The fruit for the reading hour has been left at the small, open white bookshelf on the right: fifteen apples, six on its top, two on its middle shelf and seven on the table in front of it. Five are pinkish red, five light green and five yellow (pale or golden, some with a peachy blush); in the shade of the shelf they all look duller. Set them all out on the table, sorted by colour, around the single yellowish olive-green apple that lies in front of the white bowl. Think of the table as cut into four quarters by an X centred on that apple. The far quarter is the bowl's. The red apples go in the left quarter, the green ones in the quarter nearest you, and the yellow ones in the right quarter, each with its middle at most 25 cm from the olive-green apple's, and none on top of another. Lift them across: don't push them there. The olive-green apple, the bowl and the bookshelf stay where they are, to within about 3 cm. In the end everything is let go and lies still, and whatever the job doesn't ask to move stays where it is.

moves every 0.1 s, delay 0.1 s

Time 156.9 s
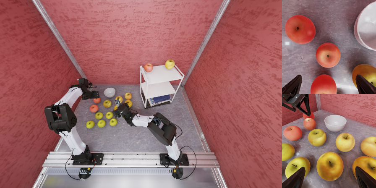C550 R453674356442542570577499564090 L390674381493592539599501516090

R519479495500502501500 L526504485498508500500
R527471494500503502500 L533497481500511500500
R532468494499504502500 L533489482502511500500
R534468495499505502500 L531486486504511501500
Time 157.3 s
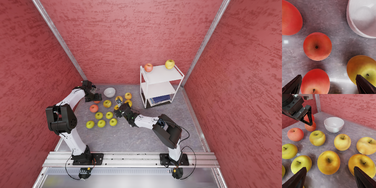C550 R458667353442541571577500564086 L398677376496594534599500510090

R533476498498505501500 L525489490504510501500
R534480498498505499500 L524494489503510501500
R534482498497505499500 L524496488502510501500
R533483497497504498500 L524495489502510501500
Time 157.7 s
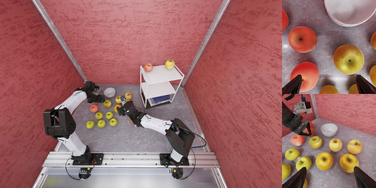C550 R467655351443538573580503560086 L407675371500593536600500501090

R534480498498505499500 L525493489503511500500
R534480498498504499500 L526493488503511500500
R532484498497504499500 L524494488502510500500
R533483498497504499500 L525493488502510501500
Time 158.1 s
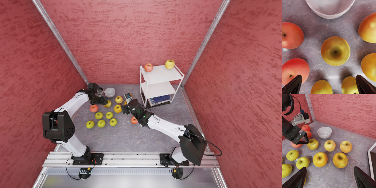C550 R477645350446537576582504557086 L415674367503593535600500492090

R533482498496504499500 L526494487502510501500
R530484498496503499500 L524496486502510501500
R530480499496503499500 L524496485501510501500
R529476499497503500500 L524495486501510501500
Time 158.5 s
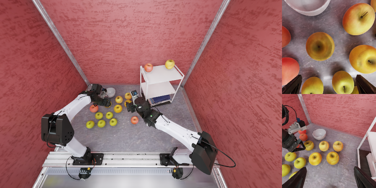C550 R488637349451538578586505552086 L423673362506593536599500483090

R526473500498502501500 L523496486501509500500
R527469501499502502500 L524496484501510500500
R527468503498502502500 L524497482500510501500
R525471503498502501500 L523497484500509501500
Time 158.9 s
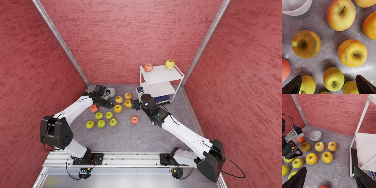C550 R498629349454538580588506547086 L431672359510593535597500474090

R526471505498502502500 L524497483500509501500
R526471505498502502500 L523498482500509501500
R525473507498502501500 L521498483500509501500
R524471510498502502500 L522497483500509501500
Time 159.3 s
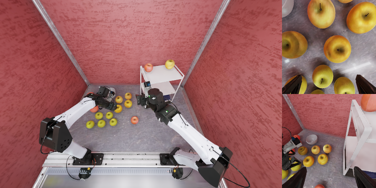C550 R507619351458537583590509542086 L440671354513593534594500465090

R523471513498502502500 L523498482500509501500
R520476514498502501500 L521498483500508501500
R515481519497502501500 L524498481500509501500
R512488524496501500500 L527497480500510501500
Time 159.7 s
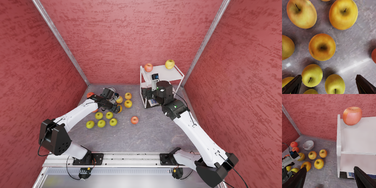C550 R516607355462534586592511537086 L449670349516593533590500456090

R511491531496502501500 L531497477500511501500
R510491533496502501500 L532497476500511501500
R508490534497501501500 L532497476500510501500
R507490534498501502500 L532497478500510501500
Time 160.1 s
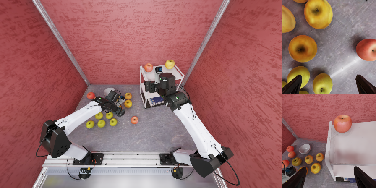C550 R521602364466536587594513532086 L460670342521593530583499444090

R507491535498501502500 L533497479500510501500
R506492536498502502500 L533497482501510501500
R504494538498502502500 L535501485501509501500
R503498537498501502500 L533506487501508501500
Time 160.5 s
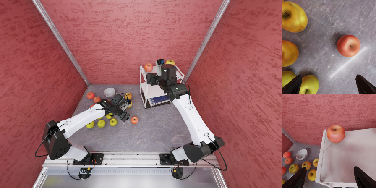C550 R524597374469535588595515528086 L472669334525593526575499433090

R502502528 L523508493500505502500
R501505525498500501500 L519510498501504502500
R499505523 L518509503502503501500
R498503523 L518510504503503500500
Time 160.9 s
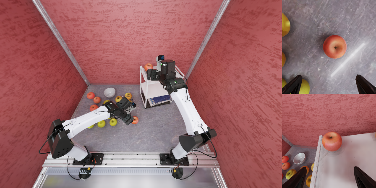C550 R525596382470535589595516525086 L480671330526594522569498428090

R499504522498500501500 L518510503503503500500
R500506518 L514507505503502500500
R499506515 L510508506
R499508514 L508509507
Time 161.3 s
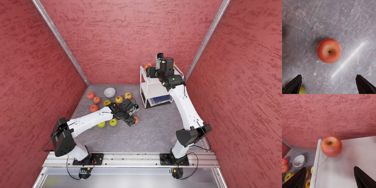C550 R524596386471535589595517525086 L484674329527594522566499425090

R499508515 L507510507
R499508516 L507511507
R499508516 L507513506
R499507514 L505513505
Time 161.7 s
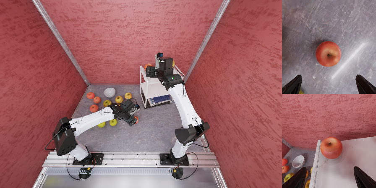C550 R524597388471536589596517524086 L486675329527594523566499425090

R500506511 L503511504
R500505510 L501509504
R500505509 L500509503
R500505509 L500509503
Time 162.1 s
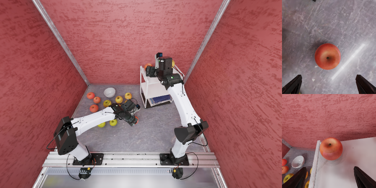C550 R524597389471536589596517524086 L487676330528593523566499425090

R500506509 L500509503
R500506509 L500509503
R500506509 L500509503
R500506508 L500509503
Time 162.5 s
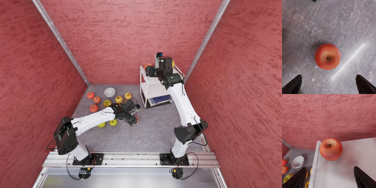C550 R524597390471536589596517524086 L487676330528593523566499425090

R499503505 L500509503
R499499501 L500508503
R499497500 L499507502
R500497499 L499506501
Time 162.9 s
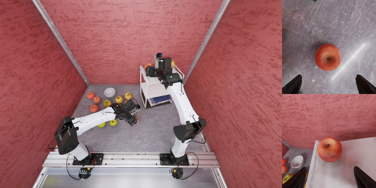C550 R524599392471537588595517524086 L487677330527593523566499425090

R500497500 L500505501
R500497500 L500505501
R500497500 L500505501
R500497500 L499505501
R500498500 L499505501
L499505501
L500505501
L500504501
L499504500
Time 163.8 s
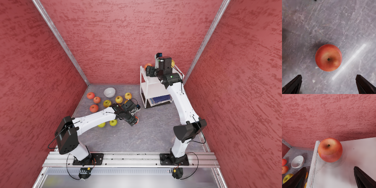C550 R524599392470537588595517525086 L487677330527593524566500425090

L499503500
L499502500
hold
hold
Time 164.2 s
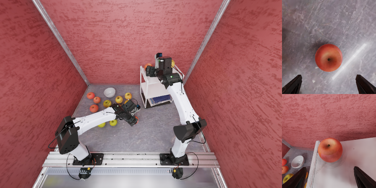C550 R524599392470537588595517525086 L487678330526594524566500425090

R499500505503497501500 L501508502500501501500
R498501510505494502500 L502515503
R494506521507491502500 L505525505
R489510529507490501500 L506533506499501502500
R483513534506491501500 L509534508
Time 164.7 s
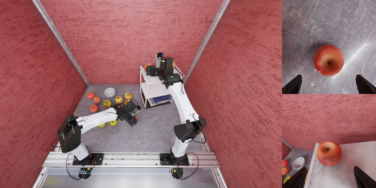C550 R524599395466533588594519529086 L487683331525594523566500425090

R479518535503493500500 L510533510
R481511528503496500500 L510527509
R484503522504498499500 L510522509
R489497514504499499500 L508515508
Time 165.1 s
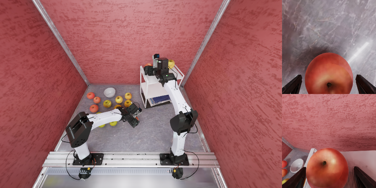C550 R520607406461532586592520534086 L489694333523595521566500425090

R489497511504499499500 L507512507
R491499506502499499460 L504507504501501499460
R493502504501499499460 L502504503501501499460
R494502502501499498460 L501502501501501500460
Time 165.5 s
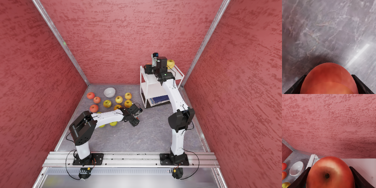C550 R518605410460529587591520535067 L491697334525594522566500425070

R495502501501499498460 L500502501500501500460
R496502501501500498460 L500502501500501500460
R496502501 L500502501500501500460
R500486495 L500486501
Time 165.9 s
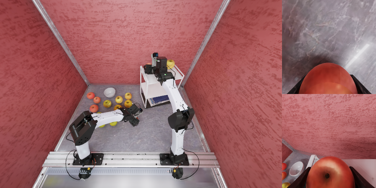C550 R518605410460529587591520535067 L491697334525594522566500425067

R505470489 L500470501
R509463478 L498455499
R514462468 L498442499
R514475465 L497439498502501498490
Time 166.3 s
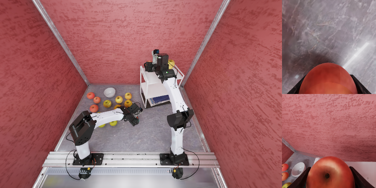C550 R519599407460529587591519536067 L491693334523595520566500425067

R514477466 L496443497502501498490
R511475469 L495454497
R507475474504498500490 L494463496
R505479479504498500490 L495470496
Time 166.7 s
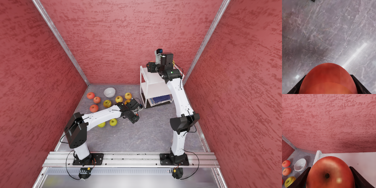C550 R523595400461532586592520534067 L491681334524595521566500425067

R504482482503499499490 L496470498502501498490
R504483483503499499490 L498470499503501497490
R504482483504499499490 L500469501504501496490
R505479481505499500490 L501468501504501496490
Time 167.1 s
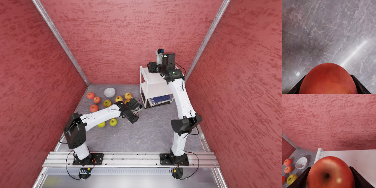C550 R524594397461533586592520535067 L489679332522596519566500425067

R506477480505499500490 L501469502504501496490
R505477482505499500490 L500469501504501496490
R503479485505499500490 L500472501504501496490
R502483488505499499490 L500474501504501496490
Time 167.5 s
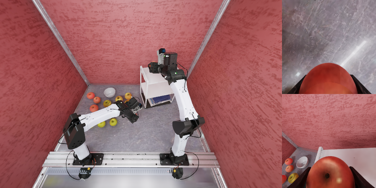C550 R525593395460533586592520535067 L489677332522596519566500425067

R501484489505499499490 L501476502504501496490
R501484489505499500490 L502477503504501496490
R501483489505499500490 L502476503504501496490
R501482490505499500490 L502476503504501496490
